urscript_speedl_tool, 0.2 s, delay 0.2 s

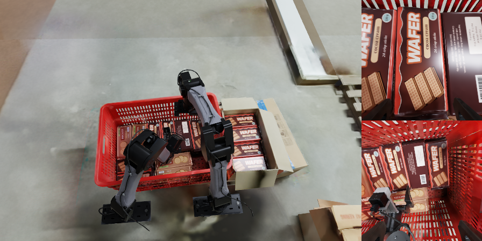R 27 862 491, -2 100 8, 100 2 -1, 91. L -78 1087 428, -3 79 61, 99 -4 10, 80. Camera 1294, -1 88 47, 100 1 0

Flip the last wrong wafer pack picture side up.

speedl(in_tool([0.000, 0.000, 0.000, 0.00, 0.00, 0.00]), a=5) # right
rq_move(15) # right
speedl(in_tool([0.170, 0.013, -0.156, -0.44, -0.50, -0.78]), a=5) # left
rq_move(0) # left
